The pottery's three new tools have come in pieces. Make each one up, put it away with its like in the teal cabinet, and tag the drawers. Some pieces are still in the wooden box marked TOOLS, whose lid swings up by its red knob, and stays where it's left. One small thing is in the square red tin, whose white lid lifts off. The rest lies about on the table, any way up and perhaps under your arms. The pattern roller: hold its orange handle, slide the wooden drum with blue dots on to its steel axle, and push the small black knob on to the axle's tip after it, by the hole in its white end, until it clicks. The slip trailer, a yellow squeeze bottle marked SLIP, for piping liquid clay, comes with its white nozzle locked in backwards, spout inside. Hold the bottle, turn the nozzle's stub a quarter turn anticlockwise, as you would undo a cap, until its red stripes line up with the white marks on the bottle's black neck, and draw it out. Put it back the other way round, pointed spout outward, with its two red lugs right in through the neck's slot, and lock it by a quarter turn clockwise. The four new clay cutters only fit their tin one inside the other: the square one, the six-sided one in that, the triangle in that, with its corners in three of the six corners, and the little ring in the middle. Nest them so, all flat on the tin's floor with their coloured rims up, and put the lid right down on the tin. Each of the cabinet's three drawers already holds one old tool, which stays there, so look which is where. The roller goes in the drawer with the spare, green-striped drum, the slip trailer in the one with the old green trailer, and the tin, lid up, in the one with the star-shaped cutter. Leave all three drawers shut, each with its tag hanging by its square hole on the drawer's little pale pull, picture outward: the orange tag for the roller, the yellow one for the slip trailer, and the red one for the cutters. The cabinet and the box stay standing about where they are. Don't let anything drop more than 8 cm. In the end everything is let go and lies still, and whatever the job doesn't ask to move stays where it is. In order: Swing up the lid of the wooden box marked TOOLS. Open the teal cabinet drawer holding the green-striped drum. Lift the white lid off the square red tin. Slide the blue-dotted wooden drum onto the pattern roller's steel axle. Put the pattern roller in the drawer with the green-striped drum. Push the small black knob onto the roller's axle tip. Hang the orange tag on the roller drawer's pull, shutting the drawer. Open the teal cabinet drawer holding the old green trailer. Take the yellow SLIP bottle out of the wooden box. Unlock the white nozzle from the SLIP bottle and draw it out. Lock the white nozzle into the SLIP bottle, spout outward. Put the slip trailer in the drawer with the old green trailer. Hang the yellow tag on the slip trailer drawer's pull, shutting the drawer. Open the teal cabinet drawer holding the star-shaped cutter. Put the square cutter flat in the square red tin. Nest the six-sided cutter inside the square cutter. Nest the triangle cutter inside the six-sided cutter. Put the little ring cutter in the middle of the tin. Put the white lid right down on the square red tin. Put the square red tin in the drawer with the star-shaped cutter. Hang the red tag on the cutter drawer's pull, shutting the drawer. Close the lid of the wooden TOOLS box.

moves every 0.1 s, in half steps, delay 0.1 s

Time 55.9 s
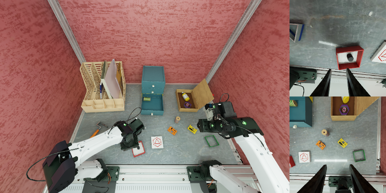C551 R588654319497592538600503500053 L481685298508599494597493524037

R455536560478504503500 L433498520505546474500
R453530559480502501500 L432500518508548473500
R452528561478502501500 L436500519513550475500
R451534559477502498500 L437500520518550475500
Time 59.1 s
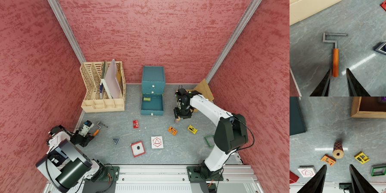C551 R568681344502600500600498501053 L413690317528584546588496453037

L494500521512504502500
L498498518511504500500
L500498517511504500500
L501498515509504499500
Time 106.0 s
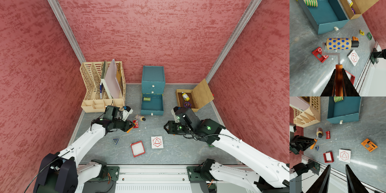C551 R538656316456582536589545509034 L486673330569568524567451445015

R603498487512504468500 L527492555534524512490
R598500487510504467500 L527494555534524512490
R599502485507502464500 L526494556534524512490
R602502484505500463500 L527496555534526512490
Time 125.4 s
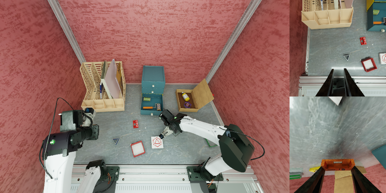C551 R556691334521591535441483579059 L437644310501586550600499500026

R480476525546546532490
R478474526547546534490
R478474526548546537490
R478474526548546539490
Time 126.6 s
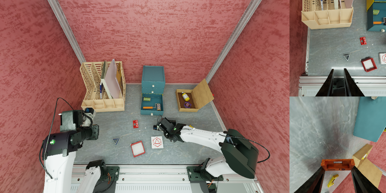C551 R551691337516576562506436577059 L437644310501586550600499500026

R475462527543538552490
R478464526542538554490
R478464524542538554490
R478462524541538556490
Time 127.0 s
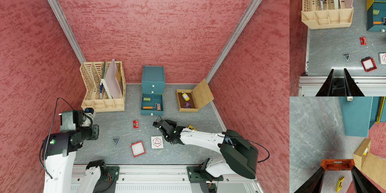C551 R549690338514570570529430565059 L437644310501586550600499500026

R476460525543536556490
R478462524541536558490
R479464522541536558490
R477464521538534559490
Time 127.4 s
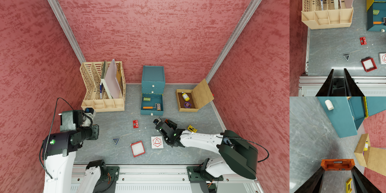C551 R547689339511564576552431550059 L437644310501586550600499500026

R477466521538534559490
R478470520536534560490
R478472520536534560490
R476474519536534560490
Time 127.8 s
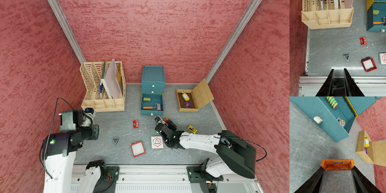C551 R545689341509557582572439534059 L437644310501586550600499500026

R472474518535532562490
R468476518535532562490
R464478517536532564490
R454482515536532564490
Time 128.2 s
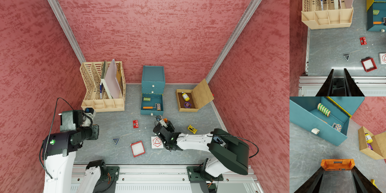C551 R541690342508551586587454519059 L437644310501586550600499500026

R445482516535532566490
R427482518535530568490
R413478521535528568490
R432470518531524556490
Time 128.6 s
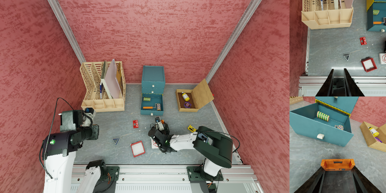C551 R533695342508545589596472506059 L437644310501586550600499500026

R442474519525520548490
R454476521522516540490
R453484523521512535490
R462484516519510530490
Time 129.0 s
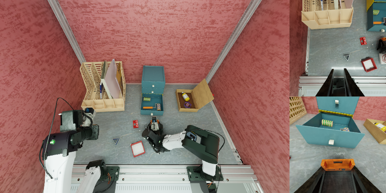C551 R523697344507541591599487499059 L437644310501586550600499500026

R473478520516508525490
R480472525515508523490
R485470529516508521490
R487474529515508518490
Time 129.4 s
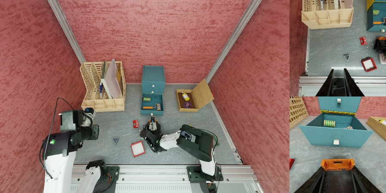C551 R520699346505539592600492498059 L437644310501586550600499500026

R492478529513508516490
R492478529512506513490
R492478529512506513490
R492476523512504513490
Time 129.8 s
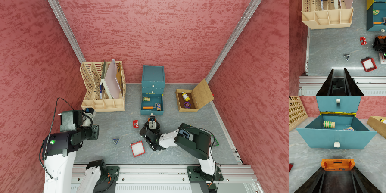C551 R519699349506538592600494496059 L437644310501586550600499500026

R489476517510504512490
R490474511510502512490
R490476511510502512490
R492476510510502512490
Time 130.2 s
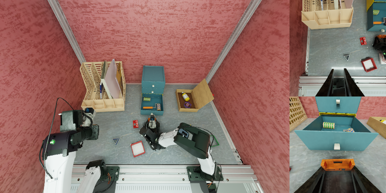C551 R519699350507538592600494495059 L437644310501586550600499500026

R492478510510502512490
R495480509509502512490
R498486506506504507490
R501490504505502504490
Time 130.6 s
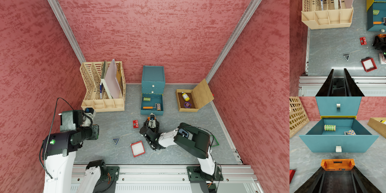C551 R518698351505535593600498495059 L437644310501586550600499500026

R501494503
R502494501
R504498499
R504502499
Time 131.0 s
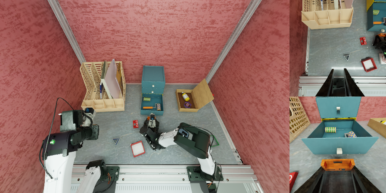C551 R517696351505534594600500495059 L437644310501586550600499500026

R504502499
R503502499
R503502499
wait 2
R503502499
R503502499
hold
R502502505
R502502511
R502502513
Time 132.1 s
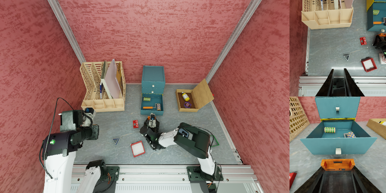C551 R518696352506534594600499494059 L437644310501586550600499500026

R499504515
R494504515499500502490
R493506514
R490502511
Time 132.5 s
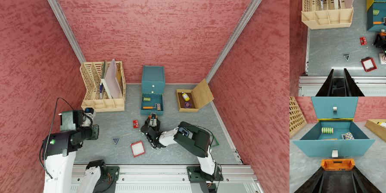C551 R520697354508533594600498492059 L437644310501586550600499500026

R485498507
R483496506501496504490
R481496506501496504490
R481496506501496504490
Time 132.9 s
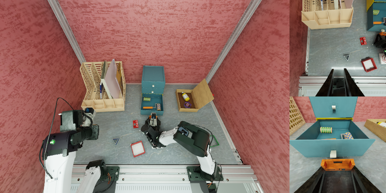C551 R521697354509534594600497492059 L437644310501586550600499500026

R483498505501496504490
R489500502
R494502500
R496500499
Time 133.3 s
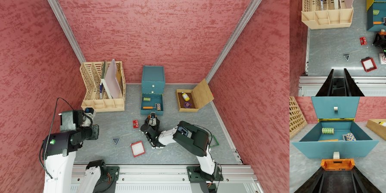C551 R519697355507533594600499493059 L437644310501586550600499500026

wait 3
R498498499
hold
R499498504
R500498506
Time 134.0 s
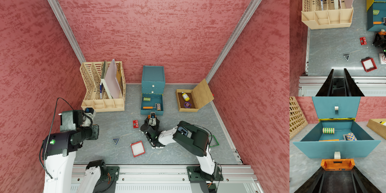C551 R519697355507533594600499493059 L437644310501586550600499500026

R500500506
R500502506
R502504507
R503504510
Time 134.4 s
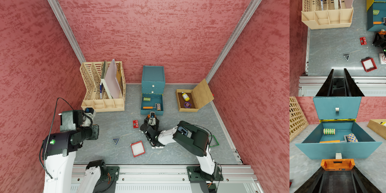C551 R518696356506533594600500493059 L437644310501586550600499500026

R504504512
R503504514
R502504511
R500502506
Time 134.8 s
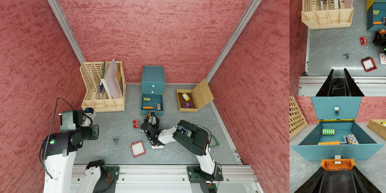C551 R519697357507533594600499493059 L437644310501586550600499500026

hold
hold
hold
R498502510
R497504520498498499490
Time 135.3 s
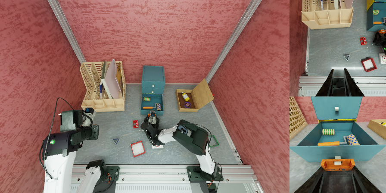C551 R519697358507533594600499493059 L437644310501586550600499500026

R498506529498496499490
R499508532
R499508551499494497490
R496506569497494497490
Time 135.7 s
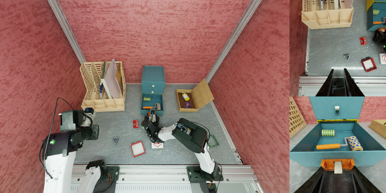C551 R519697363506534594600499494059 L437644310501586550600499500026

R497502561499494497490
R499502566499494497490
R501506568497494497490
R499506568497496497490
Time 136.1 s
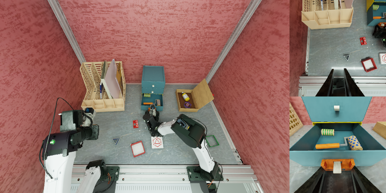C551 R520698374506534594600498494059 L437644310501586550600499500026

R501506573
R502508575497496497490
R503512567495496496490
R504510563495498496490
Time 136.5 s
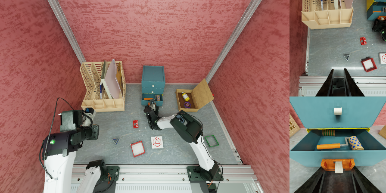C551 R520698387506534594600499494059 L437644310501586550600499500026

R506510553497498497490
R504508548
R505508540496500499490
R504508531
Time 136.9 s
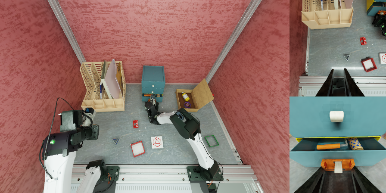C551 R520697396506533594600500494059 L437644310501586550600499500026

R504508525
R503510520
R503510514
R503510514
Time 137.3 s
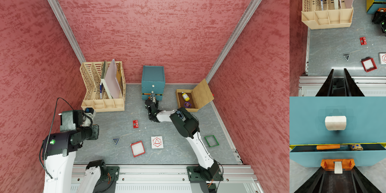C551 R521697401506534594600500493059 L437644310501586550600499500026

R503512514499500497490
R505510517
R505510517
R504508512
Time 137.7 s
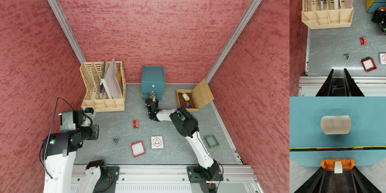C551 R521698403507533594600499493059 L437644310501586550600499500026

R504506508
R503506503
R503508503
R501506503
R502506501
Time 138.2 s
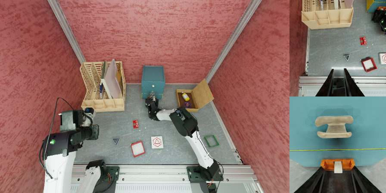C551 R521698404507533594600499493059 L437644310501586550600499500026

R503506499
R503506499
R501506498
R501504498
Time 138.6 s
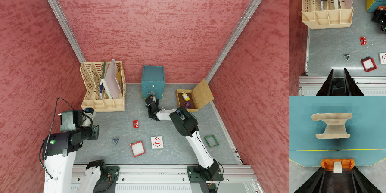C551 R521698404507534594600499493059 L437644310501586550600499500026

hold
hold
hold
hold
R500500500500500500518
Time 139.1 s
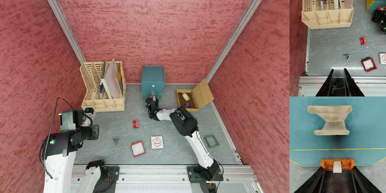C551 R521699404507534594600499493059 L437644310501586550600499500026

R500500500500500500518
R498500499500500500516
hold
hold
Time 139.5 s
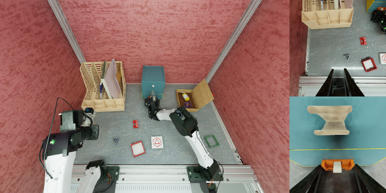C551 R521699404507534594600499493075 L437644310501586550600499500026

hold
R499496480
R500492466501502503500
R503490456
R502478467
R497474467
R496474469
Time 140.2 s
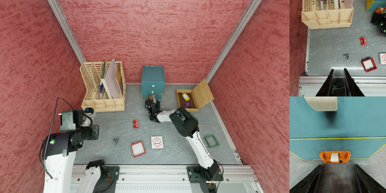C551 R522701400507535593600499493075 L437644310501586550600499500026

R497472467
R496472469502500501500
R498472471
R497470473
